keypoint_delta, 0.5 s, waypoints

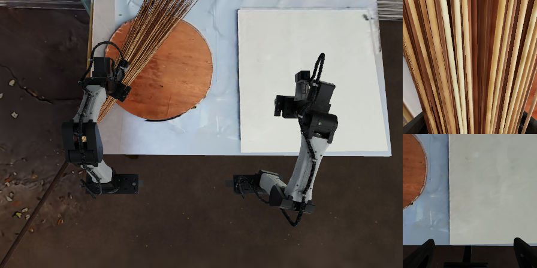R 358 970 264, -2 88 47, 100 3 0, 94. L -275 1233 394, 6 95 31, 85 11 -51, 94. Camera 1278, 6 99 16, 100 -6 0

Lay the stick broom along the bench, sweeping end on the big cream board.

L502516508501499505500499503
